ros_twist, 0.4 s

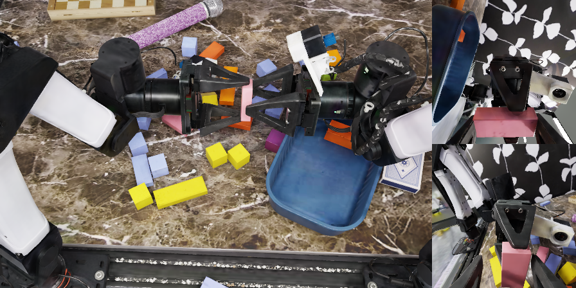R 236 -19 178, -2 100 1, 95 2 -32, 55. L 243 4 164, 0 -100 0, 34 0 94, 59. Camera -147 20 702, 50 3 -87, 5 -100 0

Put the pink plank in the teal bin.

right_twist: {linear: {x: 0.001, y: 0.000, z: -0.001}, angular: {x: 0.00, y: 0.02, z: -0.01}}
right_gripper: {position: 0.015}
left_twist: {linear: {x: 0.002, y: 0.000, z: -0.002}, angular: {x: 0.01, y: 0.01, z: 0.01}}
left_gripper: {position: 0.047}
